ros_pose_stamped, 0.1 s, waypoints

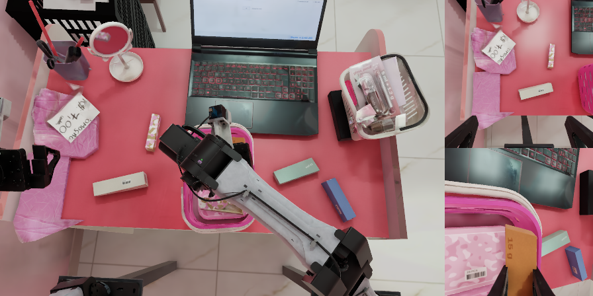R 328 -18 143, 40 -30 -87, 9 -93 36, 25. L 273 353 307, 49 -1 -87, 1 -100 2, 95. Camera 144 -8 844, 27 4 -96, 4 -100 -3
right_pose: {position: {x: 0.3278, y: -0.0184, z: 0.1429}, orientation: {x: 0.963, y: 0.079, z: 0.193, w: 0.169}}
right_gripper: {position: 0.0252}
left_pose: {position: {x: 0.2729, y: 0.3528, z: 0.3074}, orientation: {x: 0.967, y: 0.006, z: 0.253, w: 0.009}}
left_gripper: {position: 0.0946}

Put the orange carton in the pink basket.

right_pose: {position: {x: 0.3259, y: -0.0153, z: 0.1358}, orientation: {x: 0.966, y: 0.081, z: 0.199, w: 0.147}}
right_gripper: {position: 0.0212}
